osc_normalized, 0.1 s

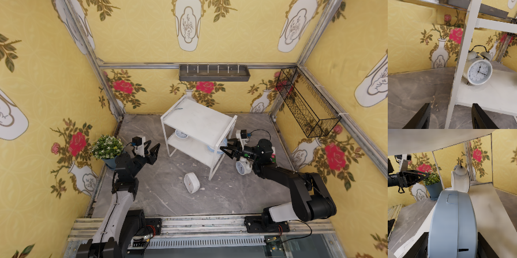R 318 -106 222, 35 94 0, 91 -34 -24, 49. L 315 240 242, 89 -45 -7, -44 -89 14, 50. Camera -130 61 894, 64 -2 -77, -2 -100 1

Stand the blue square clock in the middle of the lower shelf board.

[0.005, 0.000, 0.004, 0.000, -0.011, 0.002, -0.04, 0.000, 0.000, 0.000, 0.000, 0.000, 0.000, -0.09]
